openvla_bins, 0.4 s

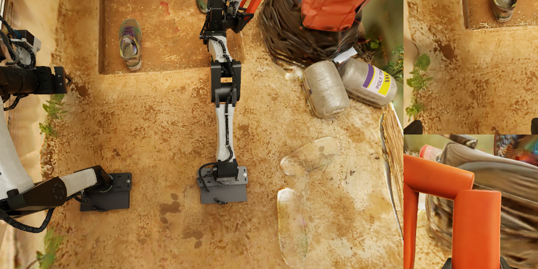R 192 -500 851, 87 -44 23, 50 76 -42, 36. L -425 -152 584, -5 -24 97, 100 -3 4, 94. Camera 853, 3 -25 -97

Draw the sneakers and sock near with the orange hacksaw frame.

128 128 128 128 129 127 0 128 128 128 128 128 128 255
